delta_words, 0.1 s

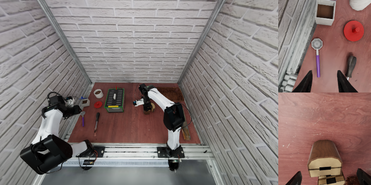R 70 701 401, -2 100 4, -15 -4 99, 94. L -507 662 321, -11 90 42, 93 -5 35, 45. Camera 810, 1 78 62, 100 -1 0

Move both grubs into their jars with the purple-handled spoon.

R right 0 tipaway 0 L left 10 up 4 near 2 tipaway 11 tipleft 5 open 1
